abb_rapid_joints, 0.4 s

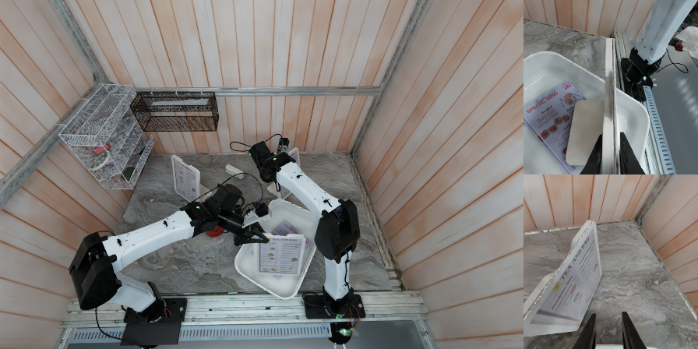R joints 33 110 106 -60 50 38, 437 -177 240, 64 -49 -59, -41 -87 28, 24. L joints -49 87 66 -24 45 16, 165 -70 212, -22 -83 -51, -96 7 29, 15. Camera -119 -61 883, 63 0 -77, -2 -100 -1
T_ROB_R: MoveAbsJ [32.9,110.2,105.6,-60.4,50.2,38.2], vmax, fine, tool0;
T_ROB_R: g_MoveTo 24.0;
T_ROB_L: MoveAbsJ [-49.4,87.1,65.6,-24.1,45.3,16.3], vmax, fine, tool0;
T_ROB_L: g_MoveTo 14.7;

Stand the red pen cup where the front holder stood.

T_ROB_R: g_MoveTo 23.5;
T_ROB_L: MoveAbsJ [-49.4,86.9,64.9,-24.0,44.6,16.6], vmax, fine, tool0;
T_ROB_L: g_MoveTo 0.0;
